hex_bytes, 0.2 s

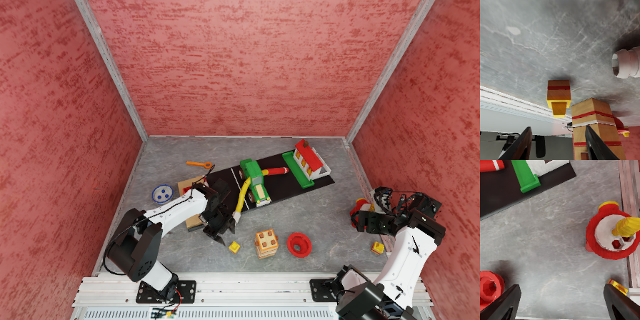R 442 707 311, -9 83 55, 99 12 -2, 84. L -37 809 282, 40 87 -30, 60 0 80, 53. Camera 886, 1 78 63, 100 -1 0

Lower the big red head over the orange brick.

82796581A76C86B85119280080080080080080070B
